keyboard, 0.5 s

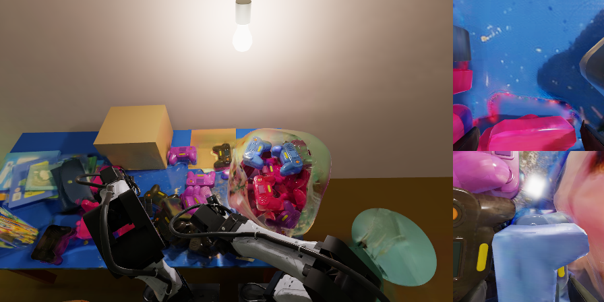R -14 757 304, 3 87 49, 90 -23 36, 72. L -347 789 369, -17 97 16, 97 13 22, 92. Camera 817, -2 77 64, 100 3 0

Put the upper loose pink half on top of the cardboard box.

R> f1 x7 L> d1 q1 x9
